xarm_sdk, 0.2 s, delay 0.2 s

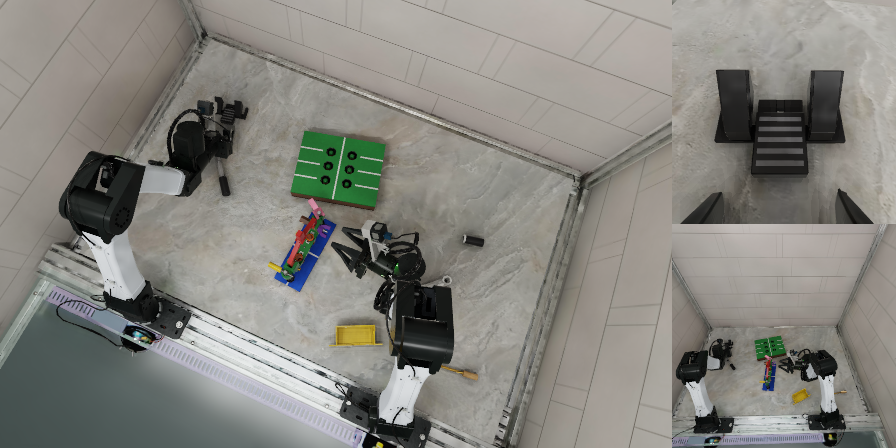R 329 -57 87, 16 99 -5, -91 17 37, 48. L 497 366 25, 85 16 -51, 19 -98 0, 60. Camera 128 -128 1012, 24 10 -97, 40 -92 0
right.set_servo_cartesian([329.3, -56.6, 86.7, 97.2, 68.2, 177.4])
right.set_gripper_position(425)
left.set_servo_cartesian([497.4, 365.9, 25.1, 179.9, -59.3, 10.8])
left.set_gripper_position(529)

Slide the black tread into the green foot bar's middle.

right.set_servo_cartesian([329.3, -56.6, 86.7, 97.1, 68.3, 177.4])
right.set_gripper_position(428)
left.set_servo_cartesian([530.1, 371.7, 13.9, 179.8, -60.1, 10.7])
left.set_gripper_position(542)
